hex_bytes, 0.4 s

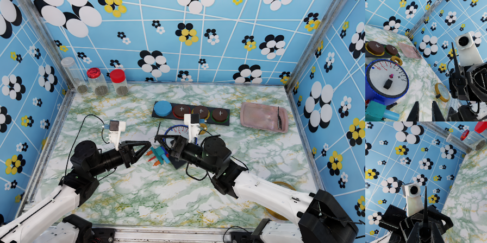R -63 609 349, -89 1 46, 21 89 40, 14. L -114 652 351, 87 7 48, 39 -70 -60, 15. Camera 884, 1 83 56, 100 -1 0

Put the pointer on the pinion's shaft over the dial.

976A8DA4332657A4A7FFF8326485D68E5627DD4D5D
